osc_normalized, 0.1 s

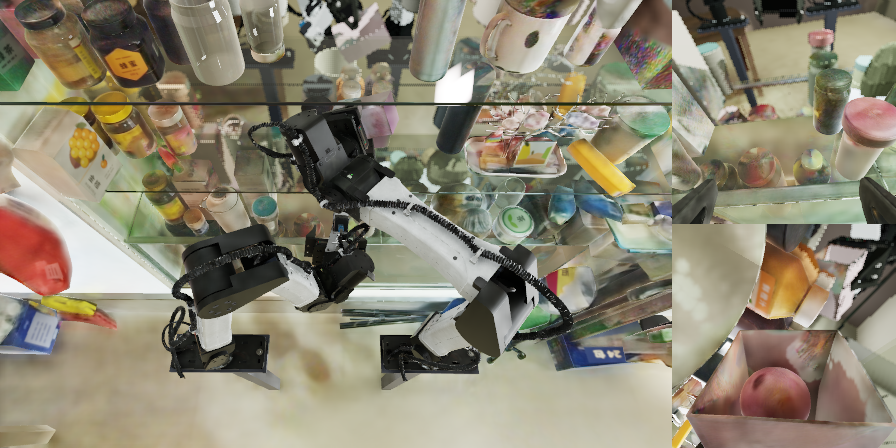R 359 -71 441, 90 -37 -22, 36 35 86, 61. L 278 -23 148, 95 1 -32, -3 -99 -12, 94. Camera -129 -29 951, 47 1 -88, 1 -100 0

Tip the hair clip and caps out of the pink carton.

[0.008, 0.009, 0.005, -0.058, 0.026, 0.010, -0.26, 0.005, -0.085, -0.033, -0.014, -0.041, -0.004, -1.00]
